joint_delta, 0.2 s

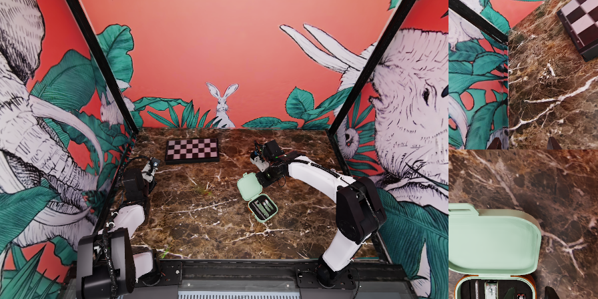R joints 29 101 73 -43 -2 -7, 345 -109 99, 27 19 -94, 58 -82 0, 19. L joints 9 70 24 21 -5 43, 352 397 139, 85 28 -44, -7 -77 -64, 34. Camera -121 55 880, 63 0 -78, 1 -100 1

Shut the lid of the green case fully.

R497552546485504496501 L500500500500500500501
